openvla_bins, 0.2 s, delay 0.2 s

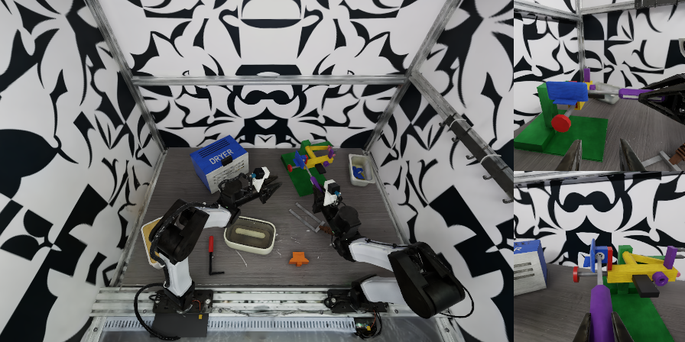R 234 62 840, -28 -76 59, 96 -22 17, 20. L 78 39 839, 89 -38 23, 44 71 -55, 34. Camera 894, 0 -62 -78

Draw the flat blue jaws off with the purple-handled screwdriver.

127 128 128 128 128 128 0 128 128 128 128 128 128 91
